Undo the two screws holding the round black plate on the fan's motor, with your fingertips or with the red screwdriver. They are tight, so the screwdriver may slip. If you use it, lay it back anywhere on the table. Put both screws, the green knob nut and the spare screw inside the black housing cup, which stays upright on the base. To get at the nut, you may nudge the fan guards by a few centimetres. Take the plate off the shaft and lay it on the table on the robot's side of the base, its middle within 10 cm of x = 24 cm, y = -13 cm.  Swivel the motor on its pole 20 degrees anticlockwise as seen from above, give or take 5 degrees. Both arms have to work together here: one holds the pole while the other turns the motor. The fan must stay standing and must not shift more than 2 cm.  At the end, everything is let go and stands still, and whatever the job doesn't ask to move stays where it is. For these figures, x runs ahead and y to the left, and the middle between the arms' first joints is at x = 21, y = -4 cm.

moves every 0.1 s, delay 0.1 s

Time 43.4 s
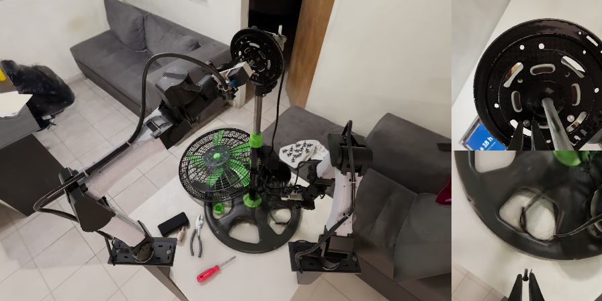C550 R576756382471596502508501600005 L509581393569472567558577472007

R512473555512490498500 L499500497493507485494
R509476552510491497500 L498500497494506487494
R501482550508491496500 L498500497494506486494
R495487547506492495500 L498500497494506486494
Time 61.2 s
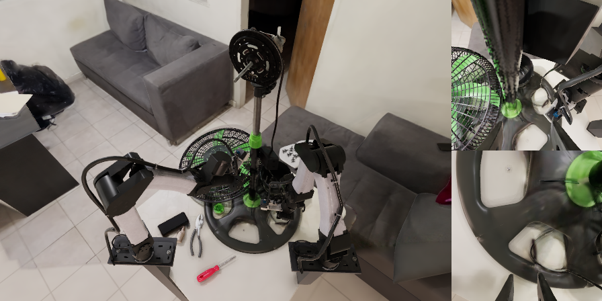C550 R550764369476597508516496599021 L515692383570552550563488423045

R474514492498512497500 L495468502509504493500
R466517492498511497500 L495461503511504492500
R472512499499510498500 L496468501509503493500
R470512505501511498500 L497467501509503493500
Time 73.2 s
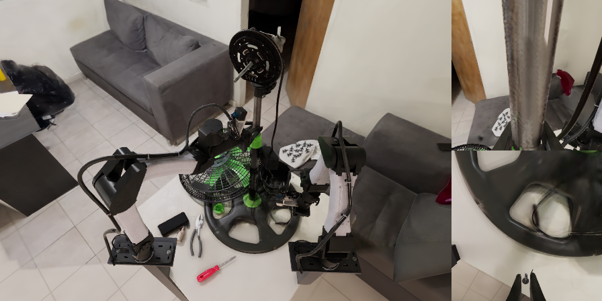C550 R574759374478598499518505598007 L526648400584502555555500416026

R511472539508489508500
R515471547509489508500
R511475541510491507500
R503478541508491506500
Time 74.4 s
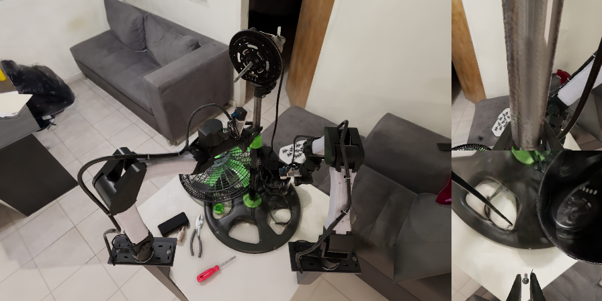C550 R575751407479598498496501600007 L526648400584502555555500416026

R472494528501497499500
R466495531501496498500
R470494525502497499500
R475493521502498499500
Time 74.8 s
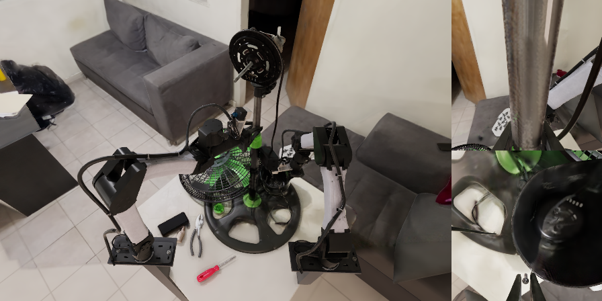C550 R567752415484599497490502599007 L526648400584502555555500416026

R480493518502498500500
R480494518502498500500
R480494514
R482493512501499501500
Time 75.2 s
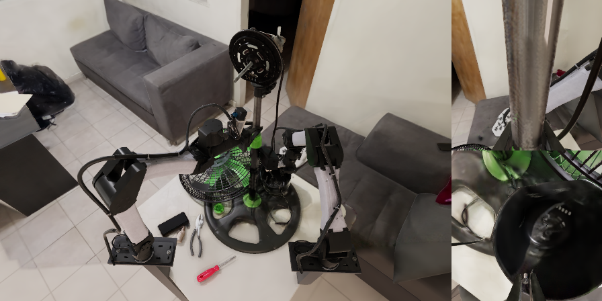C550 R562753420487599497487501599007 L526648400584502555555500416026

R485492511501499501500
R486492510
R486492509502499502500
R486492509
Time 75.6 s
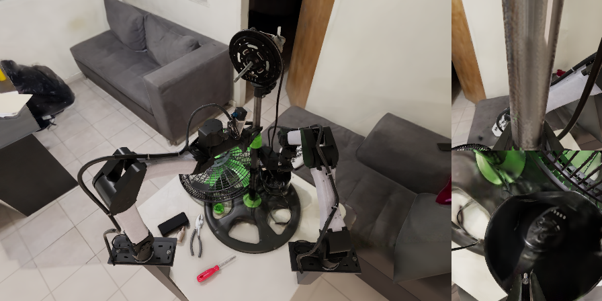C550 R560753422490599498486501599007 L526648400584502555555500416026

R486492508501498502500
R488492507
R490492505501499503500
R492492504501500503500
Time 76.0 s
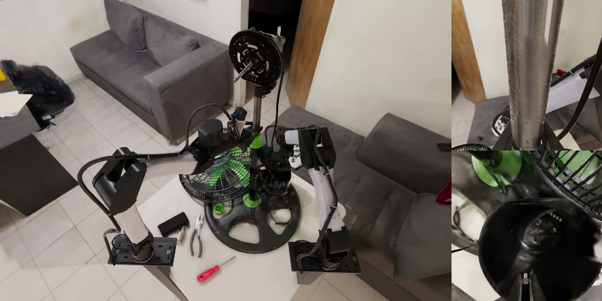C550 R558753423491600498485501599007 L526648400584502555555500416026

R492492504501500503500
R492492503501500503500
R492492503501500504500
R492492503501500504500
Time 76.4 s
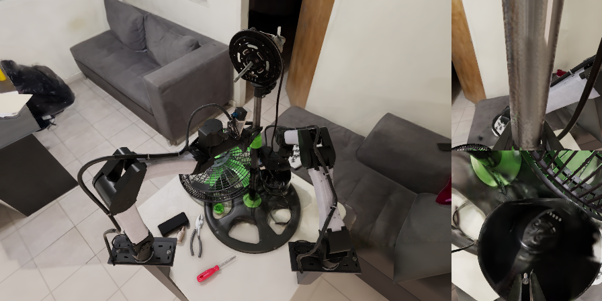C550 R558753424491600498485501599007 L526648400584502555555500416026

R493492503500500504500
R494493503501500503500
R496495503
R498497501
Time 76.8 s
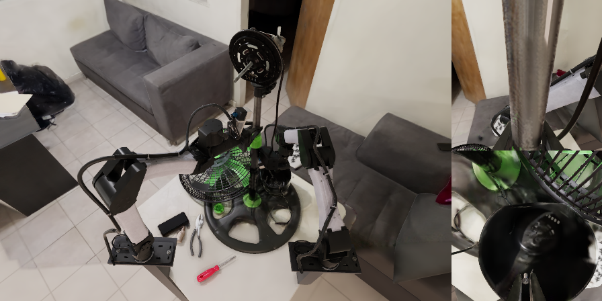C550 R557752424489599497485501599007 L526648400584502555555500416026

R499497500
R500497500
R500497500
R500497500
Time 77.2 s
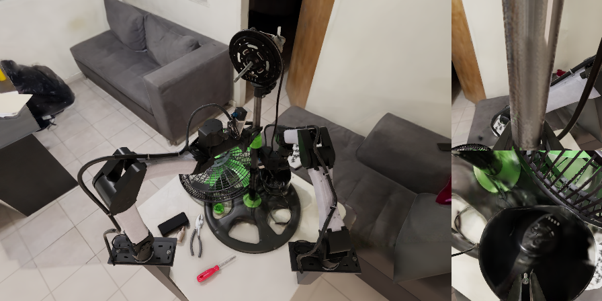C550 R556752424488599497485501599007 L526648400584502555555500416026

R501497500
R501497500
R501498500
R500497500
R500497501
R501497501
hold
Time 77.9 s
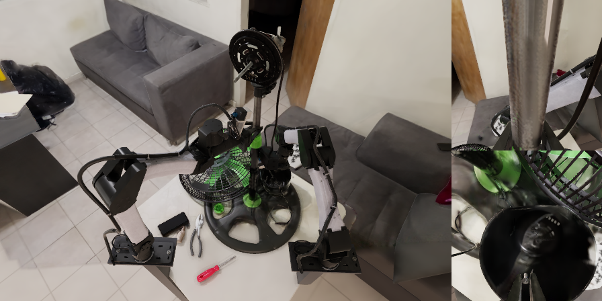C550 R556751424488599498485501599007 L526648400584502555555500416026

hold
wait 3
R501513500499497499500
R502526501499494497500
R503540502499493497500
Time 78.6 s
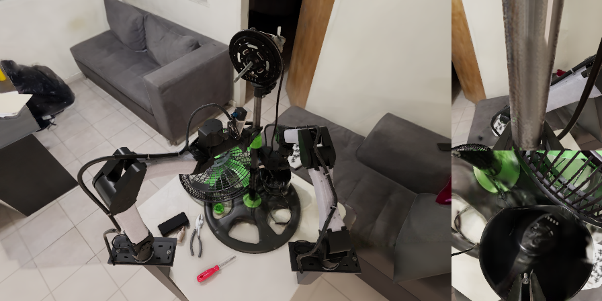C550 R556751424488599499485499599007 L526648400584502555555500416026

R505553501498494497500
R505548495496496497500
R506545495496497497500
R506539501498497498500
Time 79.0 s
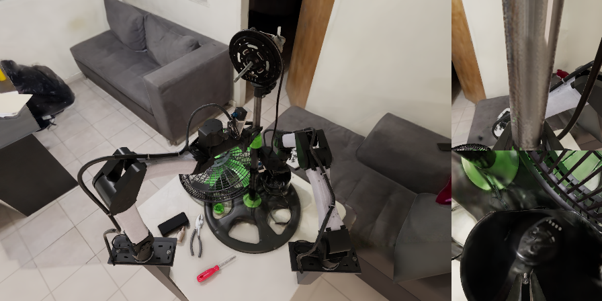C550 R556761424489599497481501598007 L526648400584502555555500416026

R506539503499498498500
R507534497498498498500
R507532496497498498500
R507530497498499498500
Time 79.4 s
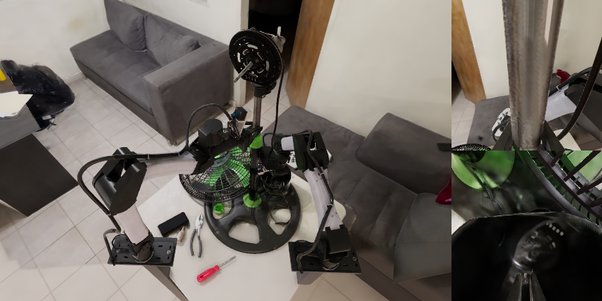C550 R556767426489599499480499598007 L526648400584502555555500416026

R508531497498499498500
R508531495497499498500
R508529496497499498500
R508528497497499498500
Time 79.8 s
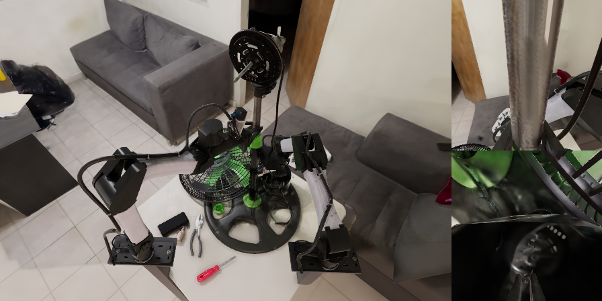C550 R556771426489599498480499598007 L526648400584502555555500416026

R508528497498499498500
R508527496498499498500
R508525494497499498500
R508522495497499498500
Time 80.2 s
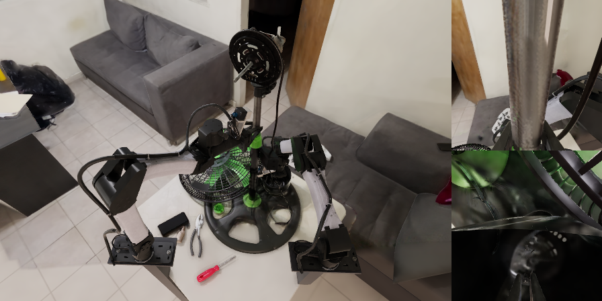C550 R556773427489599498480499598007 L526648400584502555555500416026

R508520495498499498500
R508520495498499498500
R508520493497499498500
R507518494497499498500
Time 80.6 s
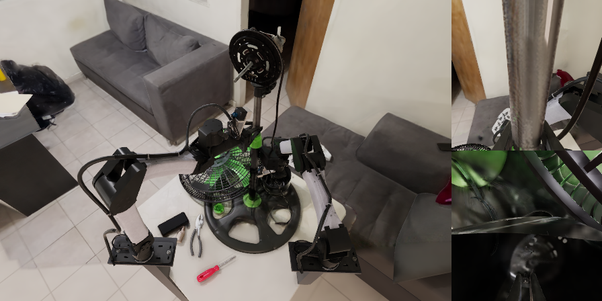C550 R556775426489599498479500598007 L526648400584502555555500416026

R505511496
R503503500
R501499502
R500498502
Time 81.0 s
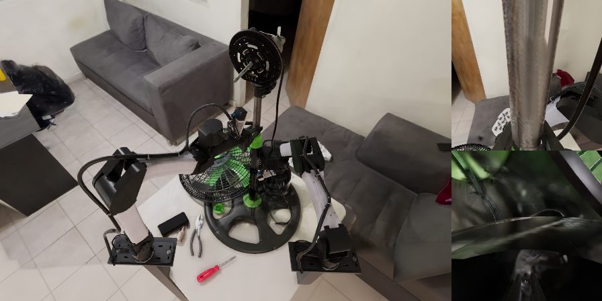C550 R558779425490599496479502598007 L526648400584502555555500416026

R500499501
R500499500
hold
hold
R500500499500500500514
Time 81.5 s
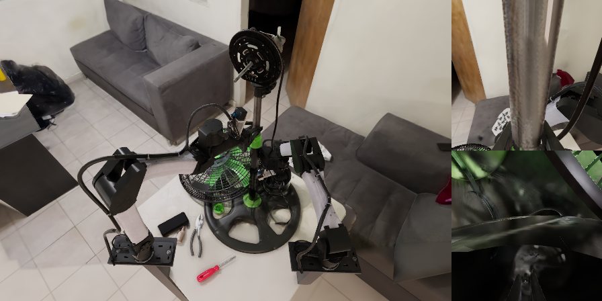C550 R558778426490599497479501598010 L526648400584502555555500416026

R500500499500500500511
R500500499500500500505
hold
hold
